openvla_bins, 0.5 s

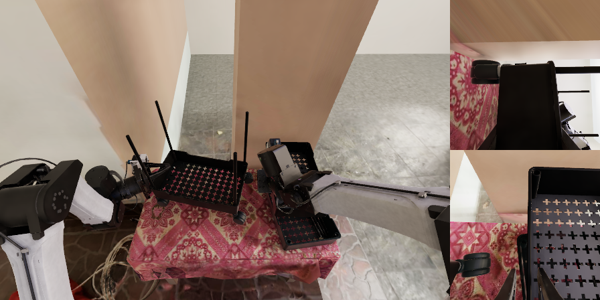R 142 79 659, 1 -5 100, 100 -3 -1, 25. L -181 71 664, 89 -34 31, -1 -69 -72, 53. Camera 625, 0 -69 -72

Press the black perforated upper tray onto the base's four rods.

128 128 128 127 128 129 54 128 129 128 128 129 129 34
